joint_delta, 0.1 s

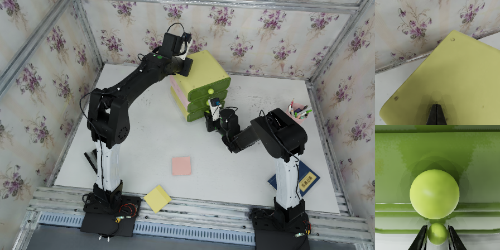R joints 33 123 49 52 2 2, 432 -27 48, 80 48 -36, 51 -86 0, 22. L joints -22 114 105 -28 -1 0, 530 89 239, 74 -29 -61, -37 -93 -1, 0. Camera -196 28 875, 56 3 -83, 9 -100 2

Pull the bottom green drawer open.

R502429395488501503478 L498505495488501496501
